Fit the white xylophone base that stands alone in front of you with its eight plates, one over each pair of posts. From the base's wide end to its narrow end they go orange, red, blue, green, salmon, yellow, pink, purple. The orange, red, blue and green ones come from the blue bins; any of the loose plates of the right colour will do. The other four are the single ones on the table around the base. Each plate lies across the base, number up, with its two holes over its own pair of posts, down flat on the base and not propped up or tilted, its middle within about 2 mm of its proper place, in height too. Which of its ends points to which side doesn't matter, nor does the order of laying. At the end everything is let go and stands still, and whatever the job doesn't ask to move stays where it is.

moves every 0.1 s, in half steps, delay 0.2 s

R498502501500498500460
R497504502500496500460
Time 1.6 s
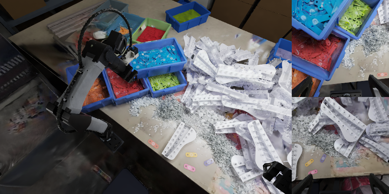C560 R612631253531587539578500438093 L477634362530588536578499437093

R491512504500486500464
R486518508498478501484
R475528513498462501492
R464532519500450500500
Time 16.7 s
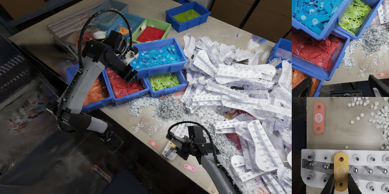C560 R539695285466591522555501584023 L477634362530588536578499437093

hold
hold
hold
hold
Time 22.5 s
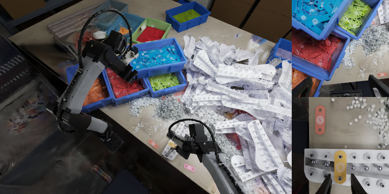C560 R541691285465592521555502584035 L477634362530588536578499437093

R568500400496468498500
R566506394496464498500
R552514406497466500500
R542522416498468501500
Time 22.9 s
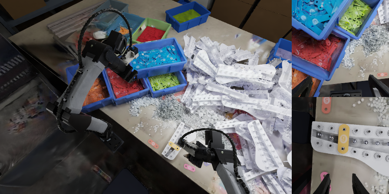C560 R553688275465592519549500587038 L477634362530588536578499437093

R526526434498474501500
R515526449500480503500
R505514469501486502500
R500506480501490502500
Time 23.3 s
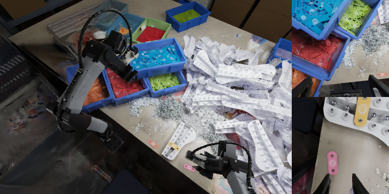C560 R561692263463592515539501592038 L477634362530588536578499437093

R497500490503494500500
R497498492
R495496494
R495494494
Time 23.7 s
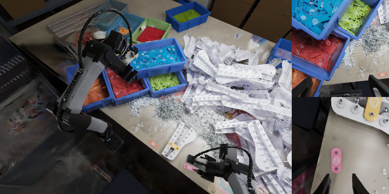C560 R562694261462592513535501594038 L477634362530588536578499437093

R495494494
R495494494
R497496492
R497496492
R497496492
R497496492
R497496492
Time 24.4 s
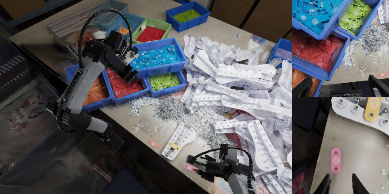C560 R562694261462591514534500594038 L477634362530588536578499437093

R497496492
R497496492
R497496492
R497498492
R497500492
R496500495
R496500495
R498500497
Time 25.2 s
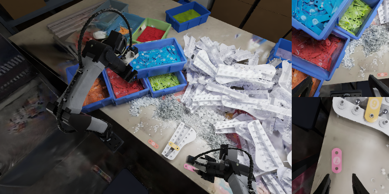C560 R562693261462591514534500594038 L477634362530588536578499437093

R498500497
R498502497
R498502497
R498500497
R498500497
R498500497
R497516492
R494534489
R494550489
R496550498
R499546506
R500538510
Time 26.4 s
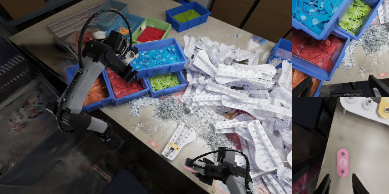C560 R561698257461591512534502594038 L477634362530588536578499437093

R500536510
R500534510
R500536507
R500534507
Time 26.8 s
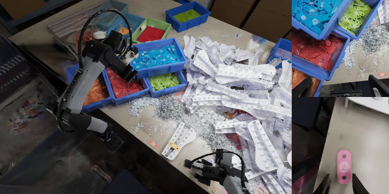C560 R561704257462591513534501594038 L477634362530588536578499437093

R501528504
R502526499
R505524494495502496500
R506524491494502495500
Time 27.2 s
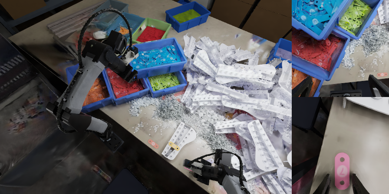C560 R560705258460590516535499594038 L477634362530588536578499437093

R507520490494502495500
R506520488494500495500
R506518488494500495495
R505518486494500495495
R504518489494500495492
R506518491495500494492
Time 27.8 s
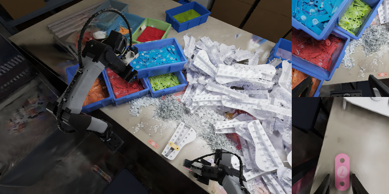C560 R559705258459590515535500594034 L477634362530588536578499437093

R507516492495500494492
R508516494495500494492
R508516494494500492492
R508516494494500492492
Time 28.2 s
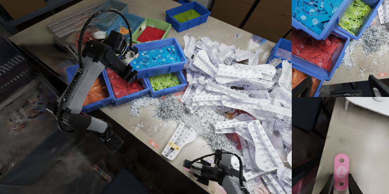C560 R559705258458590515535500594024 L477634362530588536578499437093

R509516496494500492495
R511516494494502492495
R511516494494502492506
R511518494494502492500
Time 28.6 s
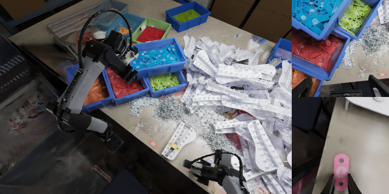C560 R559705258458590515535500594023 L477634362530588536578499437093

R511520494494500492500
R511520494494500492500
R500500500500500500500
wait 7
R500496500
R500492500
R500480500
R501466502
R502442503
R503422508
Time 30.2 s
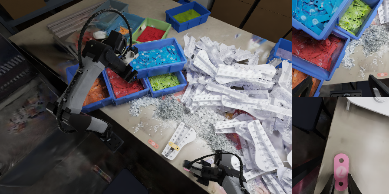C560 R559704257458590514535501594023 L477634362530588536578499437093

R492404513500502500500
R481396514496506501500
R449426538494514502500
R422460560491524502500
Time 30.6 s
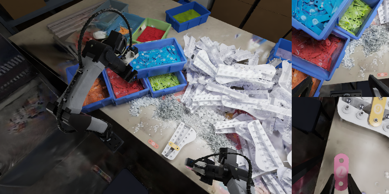C560 R559692260459590518534497594023 L477634362530588536578499437093

R410492577490532503500
R418502598492540499500
R436514605498542497500
R446522602504540495500
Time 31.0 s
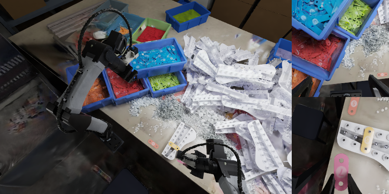C560 R545686266458590515537502593023 L477634362530588536578499437093

R467530577506534495500
R481534559508526497500
R495524546509520498500
R501524532508514497500
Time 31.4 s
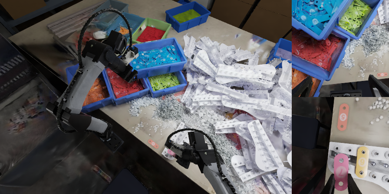C560 R536690276461591517548505587023 L477634362530588536578499437093

R502518523505508496500
R502512519505506496500
R502508519505504496500
R502508516502504496500
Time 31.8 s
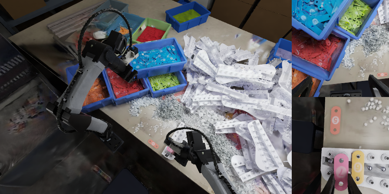C560 R535692278462590520553503585023 L477634362530588536578499437093

R501510514
R502510513
R502508513502504496500
R502506513503504498500
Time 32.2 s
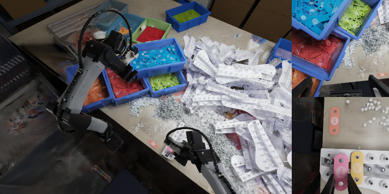C560 R535692279462590521553503585023 L477634362530588536578499437093

R502508513502504496500
R502508513502504496500
R502506513503504498500
R502506513503504498500
R502506513503504498500
R502508513502504496500
R502508513502504496500
R502506513
R501506512
R501506512
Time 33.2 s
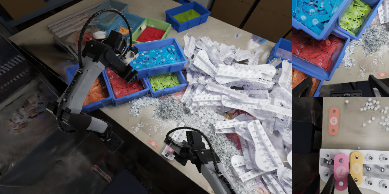C560 R535692279462590521554502584023 L477634362530588536578499437093

R501506512
R500504510
R500504510
R501504512
R501504512
R501504512
R501504512
R500508510
R498510507500502497500
R498510504499502498500
R498512501496504498500
R500510500
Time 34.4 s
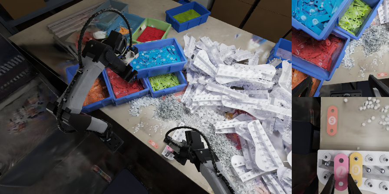C560 R535694280464591521554502584023 L477634362530588536578499437093

R500508500
R501504502
hold
hold
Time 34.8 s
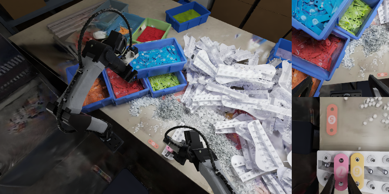C560 R535695279464591520555503583023 L477634362530588536578499437093

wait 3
R498502501
R498504501
R500506500497498500500
R500508497
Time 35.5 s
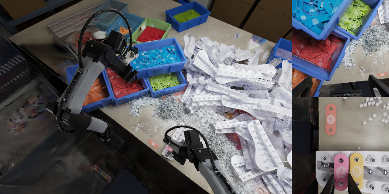C560 R535695280465591520556503583023 L477634362530588536578499437093

R500508497
R500506497497498500500
R500506497
R500506497
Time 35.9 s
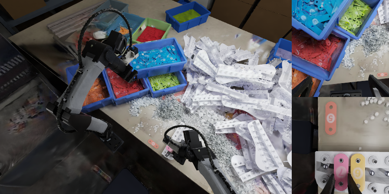C560 R535696280465592519556504583023 L477634362530588536578499437093

R500504497
R500504497
R500504497
R500504497
R500504497
R500504497
R500504497
R500504497
R500504497
R500504497
R500500497
R502498499
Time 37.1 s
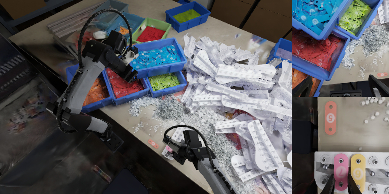C560 R535697280465592519555504583023 L477634362530588536578499437093

R502498499500500500514
R500498500500500500506
hold
R505498504
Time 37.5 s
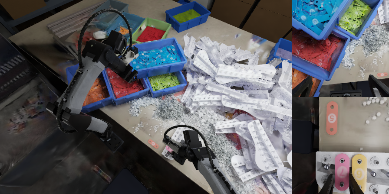C560 R534696279464591518555505583030 L477634362530588536578499437093

R504498502
R503498500
R504498502
R504498502
R504498502
R504498502
R504498502
R504498502
R504498502
R504498502
R502498503
R502498503
R502498503
R502498503
R502498503
R502498503
R501498502
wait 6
R501494502
R501492502
R501480504
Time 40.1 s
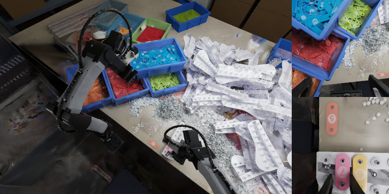C560 R535697280464592518555505583029 L477634362530588536578499437093

R496472505
R495450504
R494432499502502506500
R507438492502518506510
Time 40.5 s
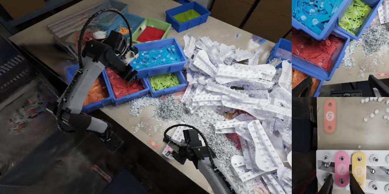C560 R536695280467593518556504583029 L477634362530588536578499437093

R520448487505534506510
R532466483504554505505
R543484481502566506500
R551494482499578506500
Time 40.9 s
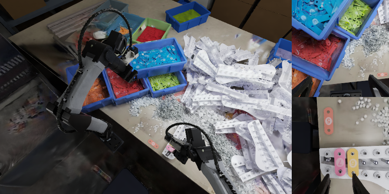C560 R537688280469593522562502579038 L477634362530588536578499437093

R554492489502584506500
R555490494506586505500
R556488495508588504500
R558490494508590504500
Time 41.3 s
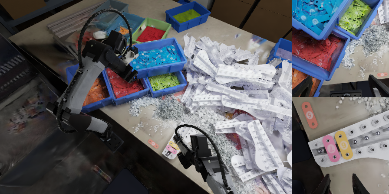C560 R545688276480593530585501553038 L477634362530588536578499437093

R561490495509590506500
R562492494509590506500
R563492491508590504500
R563492491508590504500
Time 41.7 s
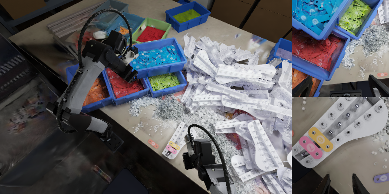C560 R554687274495593536599499514038 L477634362530588536578499437093

R562494486507590502500
R564494482507592502500
R565494480507592502500
R566492481507592502500
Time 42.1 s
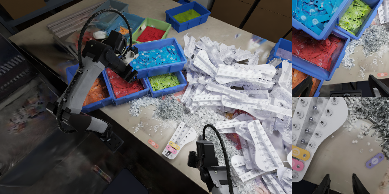C560 R564687273514593535595498468038 L477634362530588536578499437093

R566492481506592501500
R564492485507588500500
R560490488507586500500
R561504485507574500500
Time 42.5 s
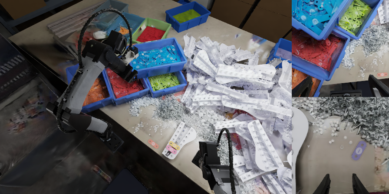C560 R572687270526593527576497436038 L477634362530588536578499437093

R561518485506562498500
R552528486506542498500
R542536489506526498500
R527532493506514498500
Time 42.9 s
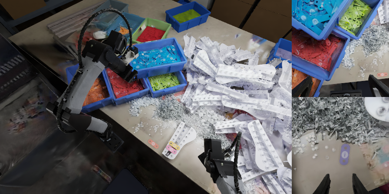C560 R583689267536592516548496412038 L477634362530588536578499437093

R517522500507508500500
R509508506507504500500
R508504504507504500500
R506504501
